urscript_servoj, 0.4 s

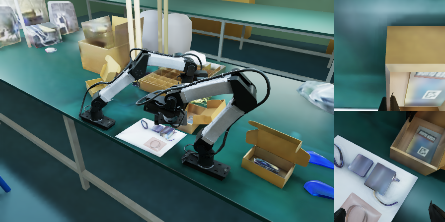R joints 106 60 38 -56 43 72, 59 -104 131, 61 34 -72, 50 -87 1, 91. L joints -50 143 129 -83 8 -49, 276 -51 53, -17 0 -99, 0 -100 0, 3. Camera -732 -579 785, 71 44 -55, 53 -85 0
servoj([1.8547, 1.0523, 0.6658, -0.9777, 0.7523, 1.2538]) # right
rq_move(1) # right
servoj([-0.8651, 2.4918, 2.2587, -1.4568, 0.1357, -0.8621]) # left
rq_move(247) # left

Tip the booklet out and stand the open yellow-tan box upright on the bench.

servoj([-0.8648, 2.4962, 2.2770, -1.4650, 0.1330, -0.8612]) # left
rq_move(254) # left
